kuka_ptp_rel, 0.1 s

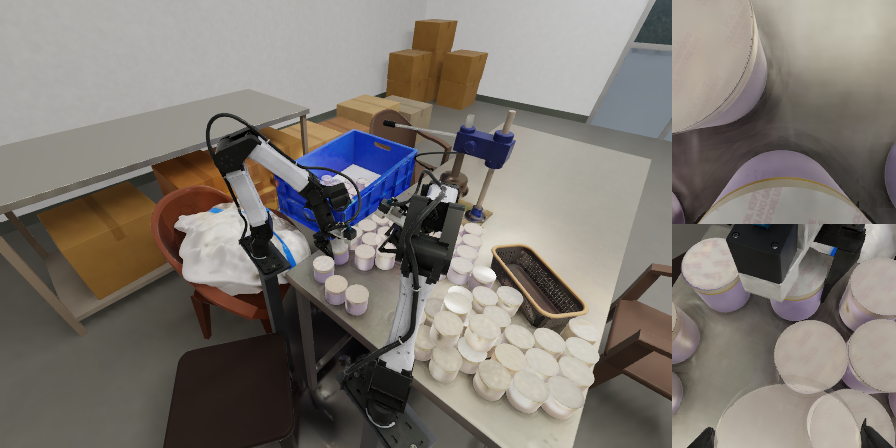R joints 30 118 98 -72 -45 -90, 276 -1 138, -37 61 -70, 86 50 -2, 66. L joints -25 79 34 -28 22 51, 203 136 33, 9 -46 -89, -98 -19 -1, 64. Camera -232 -451 732, 46 63 -62, 81 -59 0

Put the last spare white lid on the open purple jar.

R: GRIP(61.2)
L: PTP_REL {A1 0.00, A2 0.33, A3 -0.18, A4 0.18, A5 0.03, A6 -0.02}
L: GRIP(59.6)
